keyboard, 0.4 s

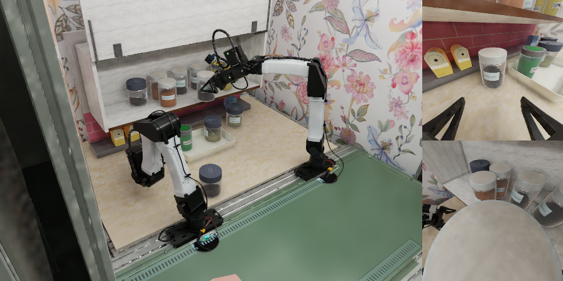R -20 566 1307, -83 50 25, 29 0 96, 80. L -255 791 1118, 4 17 98, 100 0 -4, 91. Camera 866, 0 54 84, 100 0 0

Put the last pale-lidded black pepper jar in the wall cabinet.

R> a38 f7 w32 j1 x20 L> d3 f12 w53
